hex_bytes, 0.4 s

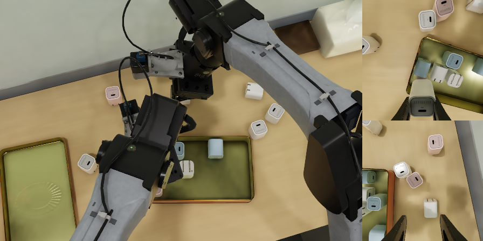R -11 734 318, -40 91 -4, -6 1 100, 46. L -57 730 157, -5 98 20, 95 -2 31, 29. Camera 838, 0 95 32, 100 0 0

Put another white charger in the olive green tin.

7887DB9098327EB8007BF7299228A87BD7C49BFCBE
